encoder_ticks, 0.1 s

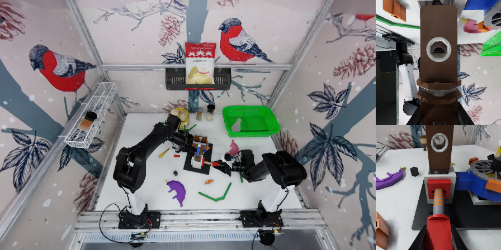R joints 10 104 22 49 -62 -31, 273 -105 56, 23 94 -26, 97 -24 1, 28. L joints -23 105 85 -49 63 -112, 303 15 203, -21 -88 -42, 97 -23 1, 36. Camera -127 74 901, 65 -1 -76, -1 -100 1
2160,3236,2297,2608,1345,1695,28,1789,3240,3010,1488,2770,777,36

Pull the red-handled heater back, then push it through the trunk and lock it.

2159,3236,2302,2603,1344,1689,0,1790,3253,2987,1512,2784,784,0
